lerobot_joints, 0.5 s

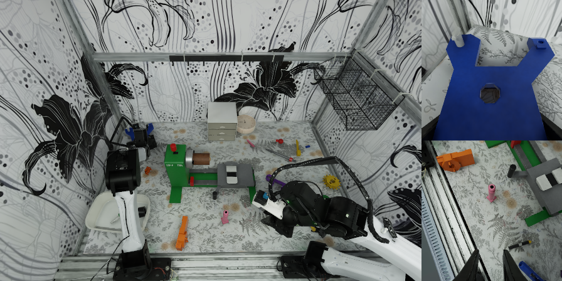R joints 55 47 56 -65 -5 -7, 109 -124 214, 26 50 -83, 89 -45 1, 30. L joints 8 135 86 11 -13 -10, 589 430 23, 74 34 -58, 40 -92 -3, 90. Camera -125 60 884, 64 -1 -77, -1 -100 0
{"right_j1.pos": 55.2, "right_j2.pos": 47.3, "right_j3.pos": 56.0, "right_j4.pos": -64.9, "right_j5.pos": -5.3, "right_j6.pos": -7.2, "right_grip.pos": 32, "left_j1.pos": 8.5, "left_j2.pos": 134.7, "left_j3.pos": 85.9, "left_j4.pos": 11.2, "left_j5.pos": -12.5, "left_j6.pos": -9.6, "left_grip.pos": 95}

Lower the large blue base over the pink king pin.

{"right_j1.pos": 55.2, "right_j2.pos": 47.3, "right_j3.pos": 56.0, "right_j4.pos": -64.9, "right_j5.pos": -5.3, "right_j6.pos": -7.2, "right_grip.pos": 31, "left_j1.pos": 8.6, "left_j2.pos": 133.5, "left_j3.pos": 86.2, "left_j4.pos": 14.8, "left_j5.pos": -12.6, "left_j6.pos": -9.4, "left_grip.pos": 79}
